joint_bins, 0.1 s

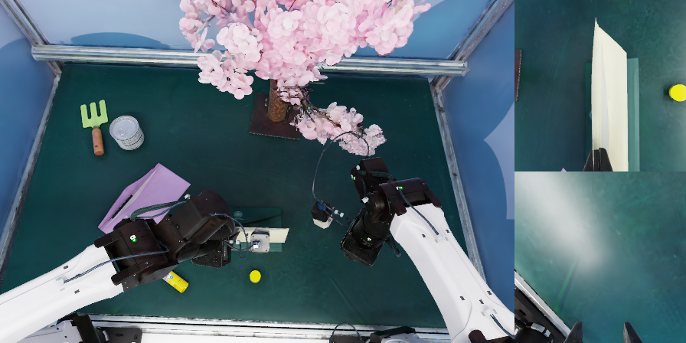R joints 14 83 62 -76 -5 -46, 202 -243 111, -12 6 -99, 84 -52 -13, 31. L joints -54 79 64 -38 -1 41, 216 9 173, 36 -47 -81, -91 -2 -40, 1. Camera 41 -32 843, 42 0 -91, 4 -100 2

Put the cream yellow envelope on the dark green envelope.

128 128 128 128 128 128 82 126 127 128 128 128 127 0
